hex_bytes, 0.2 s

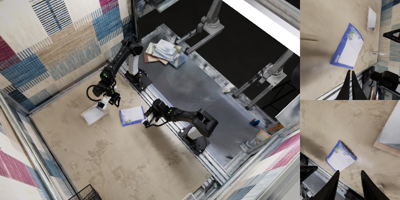R -239 1376 656, 17 91 -38, -77 37 52, 50. L -29 1413 600, -71 67 22, -49 -70 52, 4. Camera 1491, 0 89 45, 100 0 0

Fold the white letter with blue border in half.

85D77A8CA8BA85150074D800800800800800800F65
